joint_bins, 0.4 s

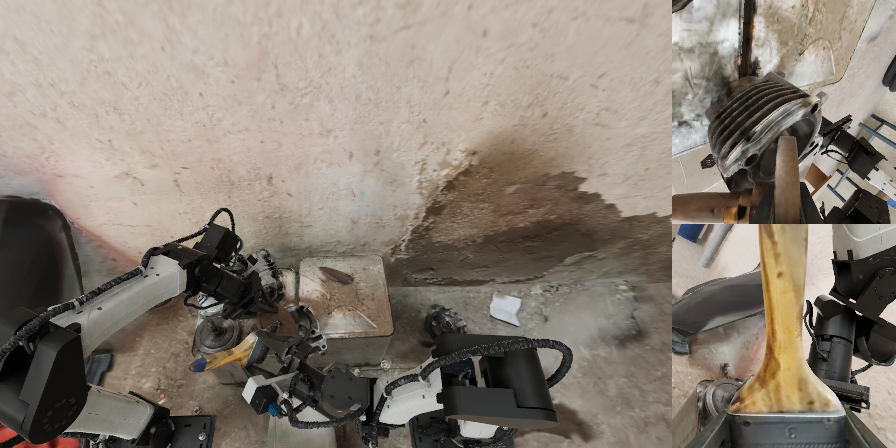R joints 84 96 27 73 24 -42, 110 99 190, 50 86 6, 64 -41 64, 65. L joints -24 86 56 -47 43 -39, 220 89 122, -12 -70 -70, 22 -71 67, 12. Camera -88 -32 815, 62 -3 -78, -3 -100 2

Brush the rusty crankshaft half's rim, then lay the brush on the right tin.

133 67 135 28 165 177 66 129 128 129 124 126 129 0
